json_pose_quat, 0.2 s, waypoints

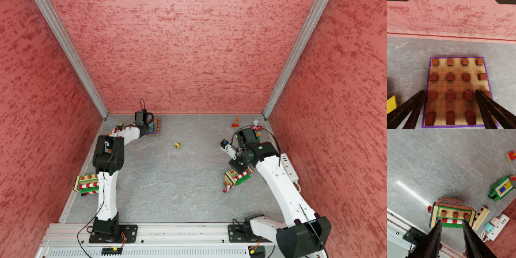R 248 -239 191, 32 10 -94, 68 -71 16, 37. L 598 250 32, 70 6 -71, 8 -100 -1, 92. Camera -122 -36 893, 63 -1 -77, -1 -100 1
{"right": {"position": [0.248, -0.239, 0.191], "rotation": [0.016, 0.910, 0.379, 0.169], "gripper": 0.037}, "left": {"position": [0.598, 0.250, 0.032], "rotation": [0.019, -0.924, -0.035, -0.380], "gripper": 0.092}}

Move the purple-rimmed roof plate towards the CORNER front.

{"right": {"rotation": [0.016, 0.910, 0.378, 0.169]}, "left": {"gripper": 0.063}}
